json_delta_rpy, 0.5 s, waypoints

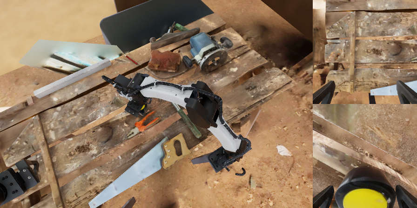R 410 -51 31, 9 5 -99, 50 -86 0, 93. L 281 351 319, 50 -1 -86, -1 -100 0, 94. Camera 103 23 784, 33 -19 -92, -50 -87 0

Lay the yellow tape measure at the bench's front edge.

{"right": {"position": {"x": 1.7, "y": -0.1, "z": -7.9}, "rotation": {"roll": 0.3, "pitch": -0.3, "yaw": -0.3}, "grip": 1.00}}
